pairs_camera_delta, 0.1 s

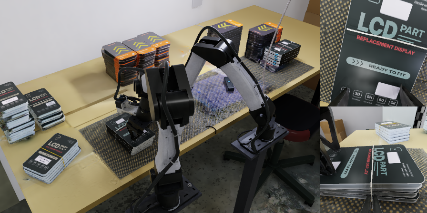R -76 55 1209, -67 58 -46, -72 -36 59, 2. L -76 91 1111, -25 66 70, 51 -53 68, 66. Camera 816, -1 -79 -61

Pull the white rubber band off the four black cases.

R: position x=-1 y=-16 z=+12 rotation rx=+3.0 ry=+0.8 rz=+3.2 grip=-2 | L: position x=+9 y=+14 z=+5 rotation rx=-2.0 ry=+1.6 rz=-1.3 grip=+1
